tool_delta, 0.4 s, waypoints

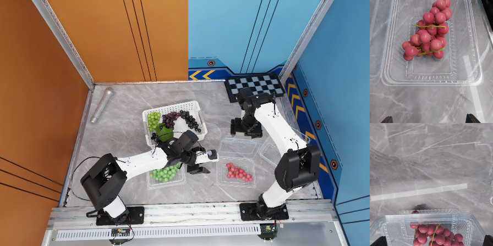R 244 817 409, 1 100 -1, 99 -1 -12, 82. L 87 871 294, 74 67 -6, -8 -1 -100, 61. Camera 976, -1 86 50, 100 1 0

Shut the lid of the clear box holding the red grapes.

R417487503500501495501 L500500500500498500499
